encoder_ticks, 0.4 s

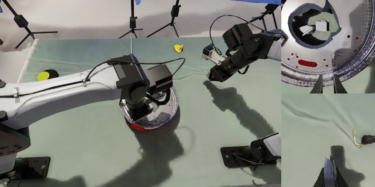R joints 15 93 66 -52 -2 -18, 314 -336 82, 17 9 -98, 55 -84 2, 16. L joints -69 130 121 -78 -1 -6, 167 2 96, 4 -5 -100, -89 -45 -1, 19. Camera -9 12 589, 45 -5 -89, -5 -100 3
2214,3110,2802,1455,2020,1839,16,1267,3522,3421,1166,2035,1983,19

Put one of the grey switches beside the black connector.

2181,3215,2761,1591,1999,1793,0,1261,3533,3423,1196,2042,1994,19
